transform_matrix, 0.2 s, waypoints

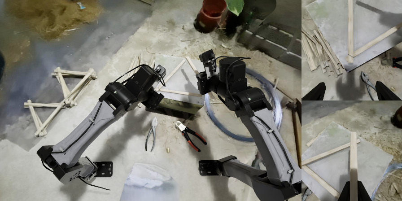R 364 -176 273, 65 30 -70, 40 -91 -2, 12. L 308 18 248, 38 -34 -86, -66 -75 0, 80. Camera 68 23 894, 30 0 -95, -1 -100 0
right matrix: 0.647 0.404 0.646 0.364 0.273 -0.915 0.299 -0.176 0.712 -0.017 -0.702 0.273; gripper: 0.012
left matrix: 0.641 -0.664 0.384 0.308 -0.568 -0.748 -0.344 0.018 0.516 0.002 -0.857 0.248; gripper: 0.080

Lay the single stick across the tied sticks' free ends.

right matrix: 0.671 0.349 0.654 0.382 0.245 -0.937 0.249 -0.174 0.700 -0.007 -0.714 0.245; gripper: 0.000
left matrix: 0.639 -0.658 0.398 0.284 -0.556 -0.753 -0.352 0.046 0.532 0.003 -0.847 0.259
